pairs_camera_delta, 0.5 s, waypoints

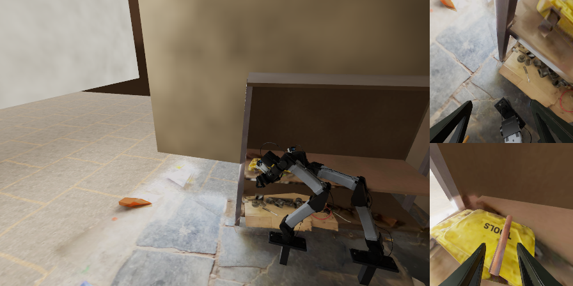R 477 124 1402, -13 -15 98, 99 -7 12, 51. L 285 238 1236, -29 61 74, 83 -21 51, 92. Camera 1232, 0 -91 -42

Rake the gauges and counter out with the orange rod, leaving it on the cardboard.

R: position x=-9 y=+35 z=+11 rotation rx=-8.7 ry=+3.5 rz=+2.2 grip=-5 | L: position x=+0 y=+0 z=+0 rotation rx=+0.0 ry=+0.1 rz=+0.1
